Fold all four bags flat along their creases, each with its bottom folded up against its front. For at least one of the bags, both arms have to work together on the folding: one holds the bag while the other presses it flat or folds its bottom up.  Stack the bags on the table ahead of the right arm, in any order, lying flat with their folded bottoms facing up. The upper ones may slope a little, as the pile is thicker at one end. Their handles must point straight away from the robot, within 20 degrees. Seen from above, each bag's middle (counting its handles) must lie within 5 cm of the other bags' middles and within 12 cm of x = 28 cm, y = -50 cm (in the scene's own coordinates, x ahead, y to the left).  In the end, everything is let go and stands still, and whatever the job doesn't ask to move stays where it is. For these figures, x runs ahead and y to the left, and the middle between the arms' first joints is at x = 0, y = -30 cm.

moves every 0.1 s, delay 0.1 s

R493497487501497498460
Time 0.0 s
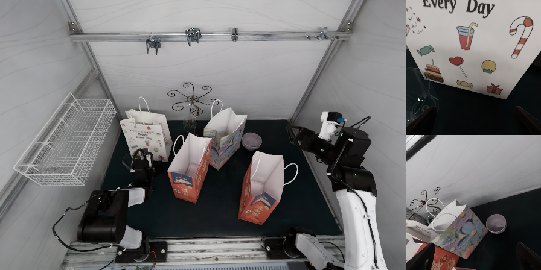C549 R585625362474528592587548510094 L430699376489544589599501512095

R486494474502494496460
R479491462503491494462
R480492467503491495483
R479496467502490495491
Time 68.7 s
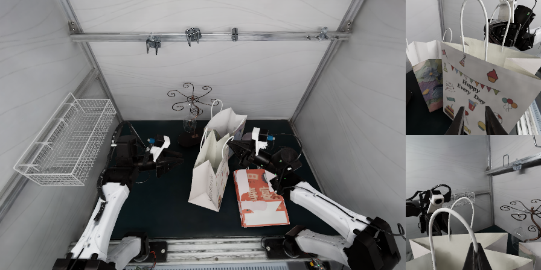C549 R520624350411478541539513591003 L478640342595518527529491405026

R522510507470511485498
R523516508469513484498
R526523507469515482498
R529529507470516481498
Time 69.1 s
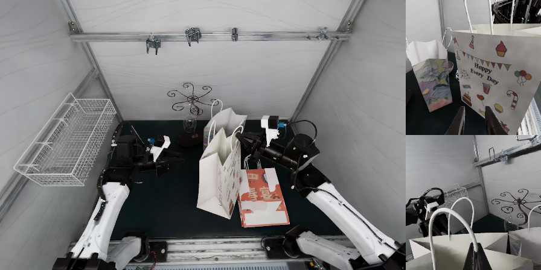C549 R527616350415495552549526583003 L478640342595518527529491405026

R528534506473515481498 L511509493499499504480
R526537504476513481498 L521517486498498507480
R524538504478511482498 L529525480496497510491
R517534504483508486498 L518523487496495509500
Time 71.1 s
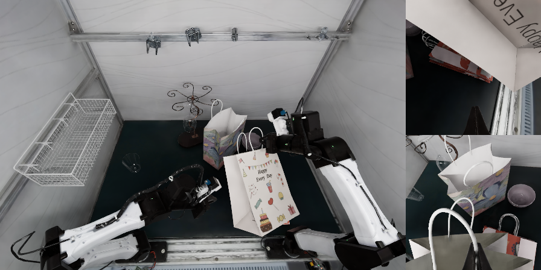C549 R554636360457566562590527534003 L510670312578558523533493406000

R517531508487505489498 L510523496501488506500
R518532509487506488498 L511522493502487505500
R520535513486507487498 L516528484502489507500
R516530508488505489498 L511523491502490505500
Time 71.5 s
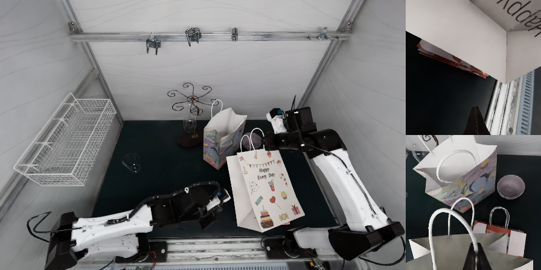C549 R558642364467575557594522525003 L516677305572565524536495407000

R517533509487505489498 L511521495502488504500
R518535510487506488498 L514518493503488502500
R519537514486507487498 L519521486503489503500
R520545516484508486498 L525516489503490501500
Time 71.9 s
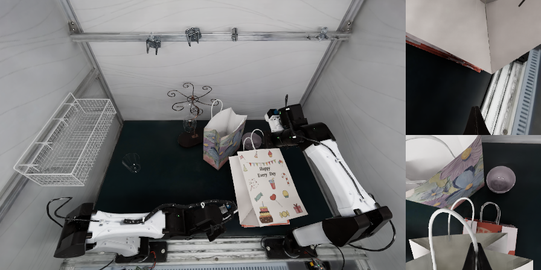C549 R562650369478583552597515518003 L520686298564572526539499408000

R521546516484509485498 L530506497504489498500
R522545515484509486498 L534500500504490495500
R522545514485510486498 L536497501504492494500
R522545514485510487498 L537497502504493493500
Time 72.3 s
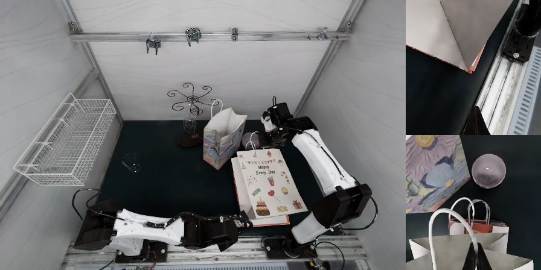C549 R566662376492590543599505509003 L529692294560575529542501409000

R522547513485511487498 L538497503504493493500
R518536507488508490498 L528495504504494494500
R514524499491506492498 L531496503504495494500
R510511494494503495498 L533496503504495494500
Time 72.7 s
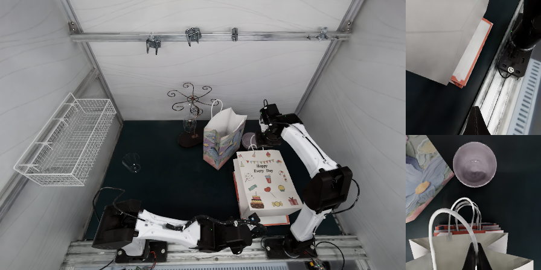C549 R570673382504594534600496501003 L539694293561573531544501410000

R507507492495502496498 L537498502504495494500
R506507492494501497498 L525498503504496495500
R506508492494501497498 L520497503504496495500
R505508491494501497498 L518496504504496495500
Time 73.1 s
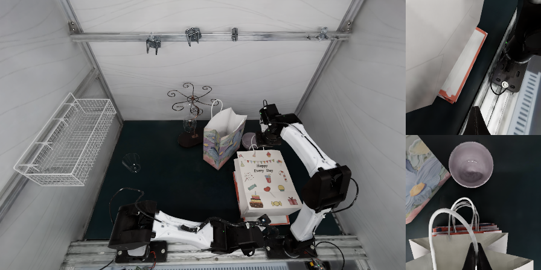C549 R571673383505594534600495499003 L548695292562572531544501410000

R506510491493501497498 L520496503504496495500
R506511490493501497498 L518498503504496496500
R505510491493500497498 L514498503504496497500
R505511491493500497498 L513497503504496497500
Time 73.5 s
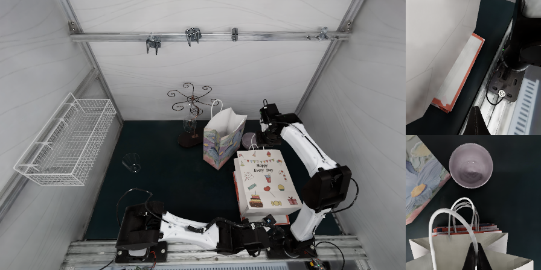C549 R571672383505594534600495499003 L553695292564570532544501410000

R506511491493501497498 L512497503503496497500
R505511491493500497498 L511498503503496497500
R505511490493500497498 L511499502503496497500
R506511490493500497498 L508500502503496497500
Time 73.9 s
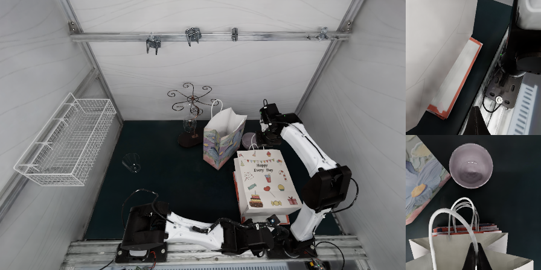C549 R571672383505594535600495499003 L556694292564570532544501410000

R505511491493500497498 L505499503503496497500
R505511491493500497498 L503498503503496497500
R506511490493500497498 L502497504503496498500
R505511490493500497498 L502498504503496498500
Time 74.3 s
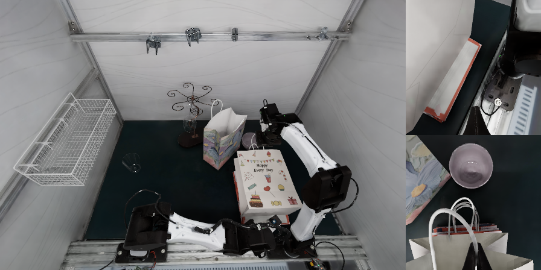C549 R571672383505594535600495499003 L558695292564569532544501410000

R506511491493501497498 L502498504503496498500
R505511491493500497498 L501499504503496498500
R506511490493500497498 L501499504503496498500
R505511490493500497498 L501499504503496498500
R505511491493500497498 L501499504503496498500
R506511491493500497498 L501499504503496498500
R505511491493500497498 L501499503503496498500
R505511491493500497498 L501501502502497499500
R506511490493500497498
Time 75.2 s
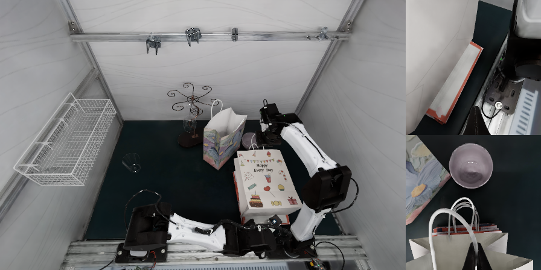C549 R571672383505594535600495499003 L558694292565567535546502411000

R506511490493500497498 L499502501
R505511490493500497498
R505511490493500497498
R506511491493500497498
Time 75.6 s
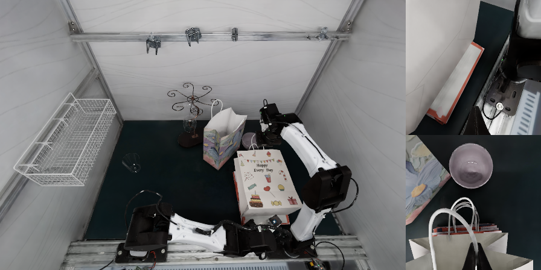C549 R571672383505594535600495499003 L558694293565567536547502412000

R506511491493500497498
R505511490493500497498
R505511490493500497498
R506511491493500497498
R505511491493500497498
R505511490493500497498
R506511490493500497498
R506511490493500497498
R506518487494500497498 L499501503
R505524484494500497498 L499501507
R506530480494501497498 L499500510
R505527479496501497498 L499500511
